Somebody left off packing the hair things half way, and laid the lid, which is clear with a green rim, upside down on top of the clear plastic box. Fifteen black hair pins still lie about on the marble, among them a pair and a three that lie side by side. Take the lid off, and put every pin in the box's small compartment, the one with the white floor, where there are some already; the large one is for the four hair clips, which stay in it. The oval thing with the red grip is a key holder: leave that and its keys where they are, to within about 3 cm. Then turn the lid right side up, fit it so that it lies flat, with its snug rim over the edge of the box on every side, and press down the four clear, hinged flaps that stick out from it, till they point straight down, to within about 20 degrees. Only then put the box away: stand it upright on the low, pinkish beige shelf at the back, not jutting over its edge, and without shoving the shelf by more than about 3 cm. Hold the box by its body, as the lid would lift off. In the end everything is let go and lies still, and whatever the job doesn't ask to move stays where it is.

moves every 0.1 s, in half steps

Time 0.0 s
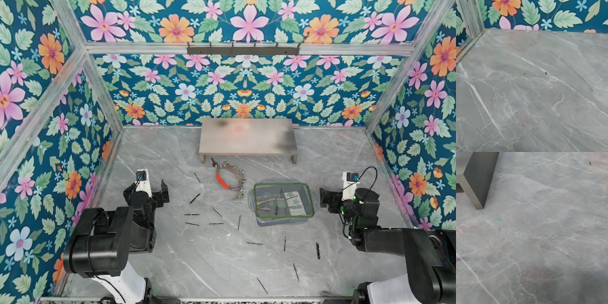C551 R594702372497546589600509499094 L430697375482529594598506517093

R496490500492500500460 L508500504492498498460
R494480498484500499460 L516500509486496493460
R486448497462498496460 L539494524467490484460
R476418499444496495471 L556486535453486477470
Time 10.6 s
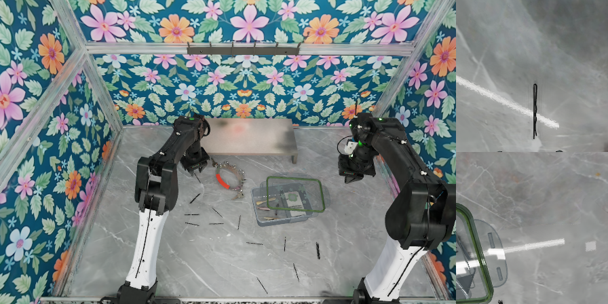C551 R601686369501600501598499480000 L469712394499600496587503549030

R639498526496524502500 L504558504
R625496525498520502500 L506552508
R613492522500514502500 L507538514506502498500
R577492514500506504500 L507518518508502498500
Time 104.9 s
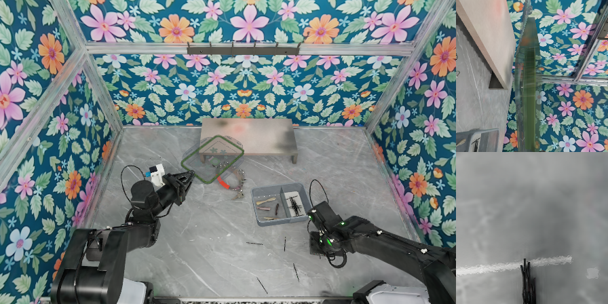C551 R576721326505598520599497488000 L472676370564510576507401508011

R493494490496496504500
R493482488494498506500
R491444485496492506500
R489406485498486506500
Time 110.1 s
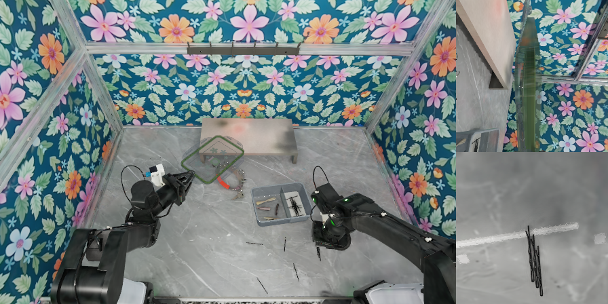C551 R575711325500600501598500482028 L472676370564510576507401508011

R502502496
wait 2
R502514500
R502528502
R502546506
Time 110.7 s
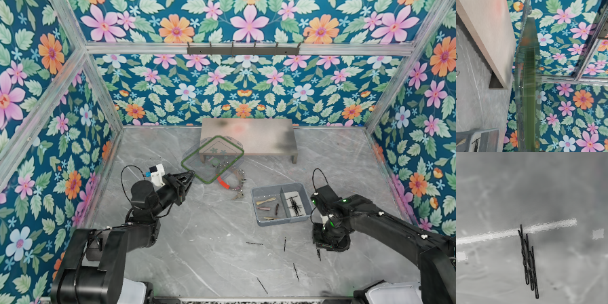C551 R576714323501600498598498481028 L472676370564510576507401508011

R499554514
R495546520508498502500
R493532524510498503500
R491514526512498503500
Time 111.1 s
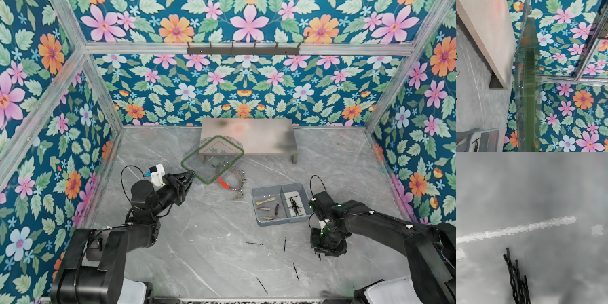C551 R576721323502600496598497481028 L472676370564510576507401508011

R491504522510498503500
R493500518508498502500
R495500514506496502500
R497500510506496500500
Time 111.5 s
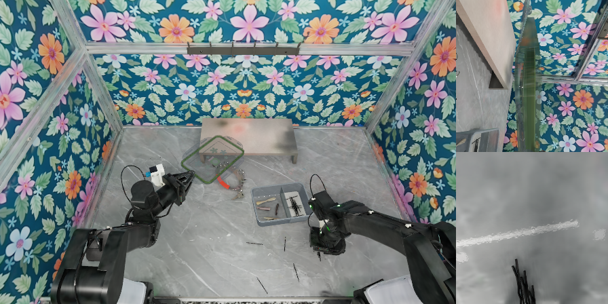C551 R575721324501600498598499481028 L472676370564510576507401508011

R497500510
R498500508
R500500508
R500500508
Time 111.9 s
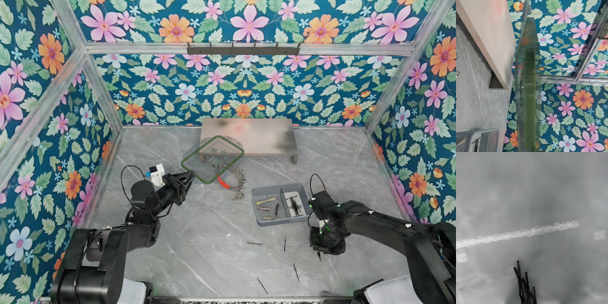C551 R575721324501600499598499481028 L472676370564510576507401508011

R500500508
R500500506504500500472
R500500506504500500472
R502500502502500500490
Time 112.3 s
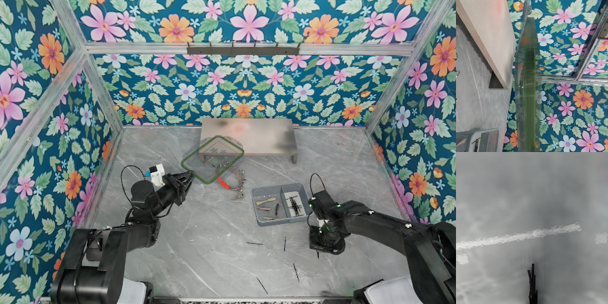C551 R575721325500600500598500482003 L472676370564510576507401508011

hold
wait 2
R502488498
R502474498
R498436504504486500497
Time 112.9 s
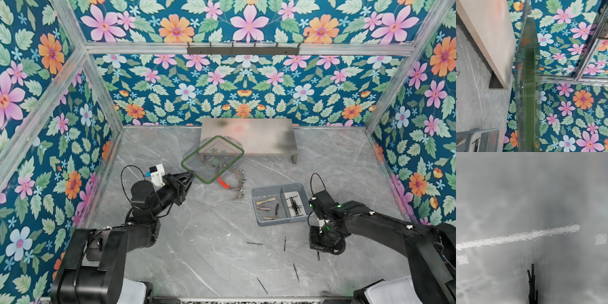C551 R575720325500600501598500482003 L472676370564510576507401508011

R491400510506470500497
R480374527512454503497
R474370531512444503497
R479404515504452498497
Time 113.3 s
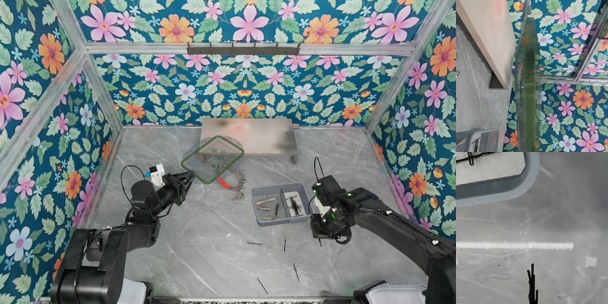C551 R572703332497599510600503502003 L472676370564510576507401508011

R486432503498464496497
R492464492494478496497
R496478492494488498497
R496486494496494500497
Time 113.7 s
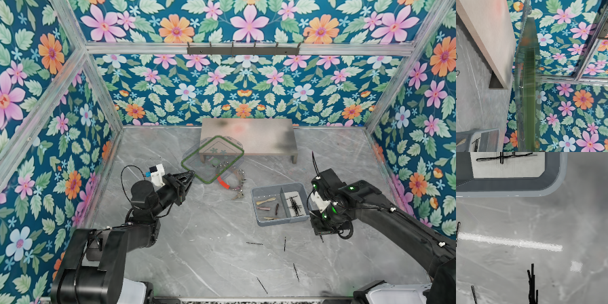C551 R571699332497600509599502513003 L472676370564510576507401508011

R496486498
R494486502
R494486502
R494488502
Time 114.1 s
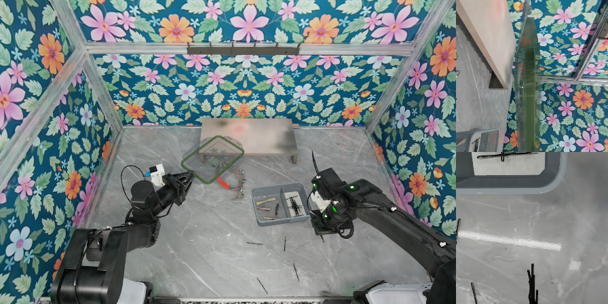C551 R571697332497600509599501514003 L472676370564510576507401508011

R494492502
R496498498
hold
hold
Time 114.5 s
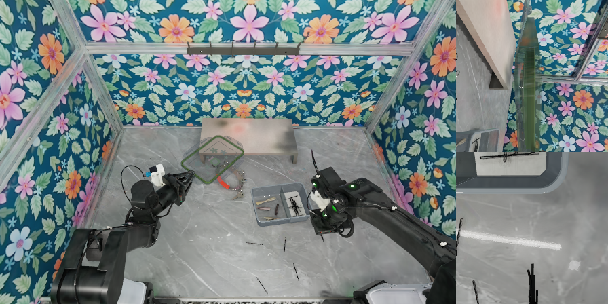C551 R571697332497600508599501514003 L472676370564510576507401508011

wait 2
R493498516
R490496529502504502497
R478490571506514504497
R470486602510524507497
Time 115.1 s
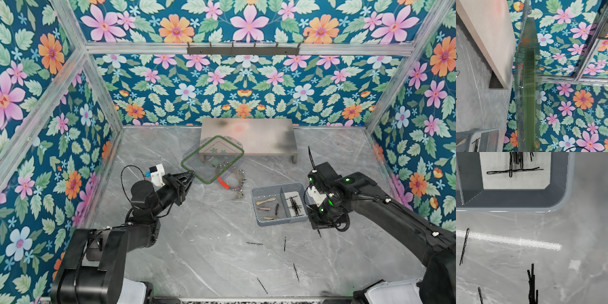C551 R568696337497600508599502513003 L472676370564510576507401508011

R460486632514532509497
R460490642517538511497
R469514620514532509497
R478538597512524507497
